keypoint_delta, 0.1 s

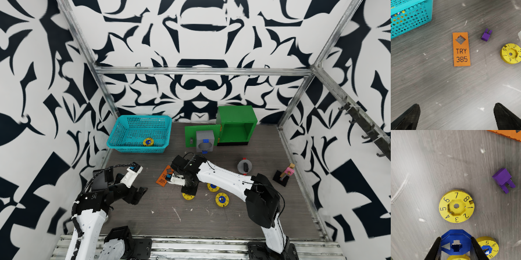R -18 782 297, -9 99 6, 22 -4 97, 33. L -246 707 282, 33 77 54, 86 0 -51, 89. Camera 873, 1 76 65, 100 -1 0

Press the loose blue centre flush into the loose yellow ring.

R499500501501500510496501489 L500500500504500498496500502
